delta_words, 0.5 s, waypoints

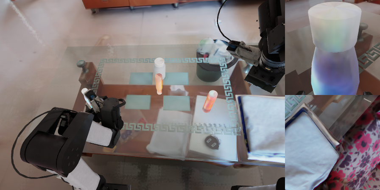R 316 405 312, 44 82 36, 55 -57 61, 80. L -286 621 368, -67 23 70, 72 2 69, 58. Camera 700, -9 84 53, 99 11 0

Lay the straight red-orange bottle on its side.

R right 0 tipaway 0 open 1 L left 6 up 3 away 11 tipaway 1 cw 1 close 1
